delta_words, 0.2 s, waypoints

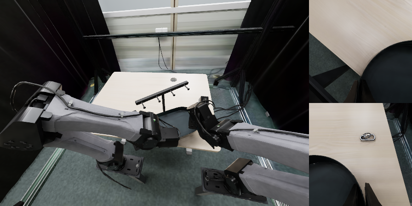R 175 493 312, 15 66 73, 98 0 -20, 13. L -105 493 229, -28 84 47, 88 2 48, 7. Camera 556, -7 75 65, 100 9 0

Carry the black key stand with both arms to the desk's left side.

R left 29 up 4 away 29 ccw 2 tipright 1 close 13 L left 28 up 3 away 18 tipaway 1 ccw 4 close 7
